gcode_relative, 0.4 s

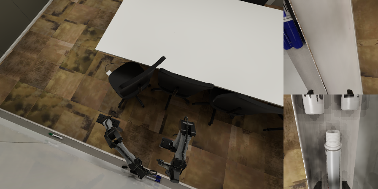R 279 70 20, 32 6 -95, 95 -3 32, 24. L 203 325 59, 40 0 -92, -89 24 -39, 37. Camera 92 55 1305, -33 -12 -94, -34 94 0

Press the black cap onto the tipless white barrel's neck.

T1 G91 G1 X0.1 Y0.1 Z-0.7 A-0.2 B0.0 C0.1 S23.6
T2 G91 G1 X0.0 Y0.0 Z0.0 A0.0 B0.0 C0.0 S37.8
